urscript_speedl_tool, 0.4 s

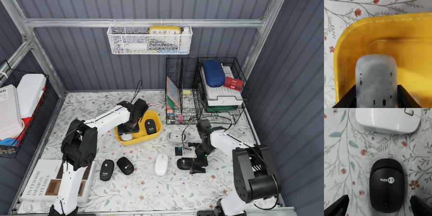R 142 837 355, -36 93 -8, -2 7 100, 88. L -182 830 522, -31 92 23, 92 23 33, 56. Camera 886, 1 77 63, 100 -1 0

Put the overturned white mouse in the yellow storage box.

speedl(in_tool([-0.009, 0.004, 0.045, 0.00, -0.01, 0.00]), a=5) # right
rq_move(1) # right
speedl(in_tool([-0.030, -0.003, 0.078, 0.01, 0.02, -0.02]), a=5) # left
rq_move(195) # left
